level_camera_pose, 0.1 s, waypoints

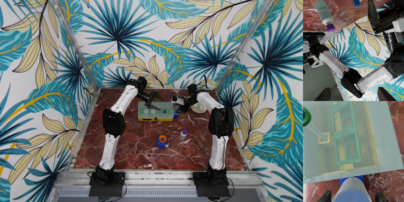R 206 797 556, -56 82 9, 17 0 99, 55. L 67 643 480, 89 37 -28, 42 -38 82, 59. Camera 889, 1 78 62, 100 -1 0
R552699389444582509517500599055 L517661370589537472542462582059

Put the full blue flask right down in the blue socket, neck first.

R556691388445583509517501599056 L517661370588537471543463582060
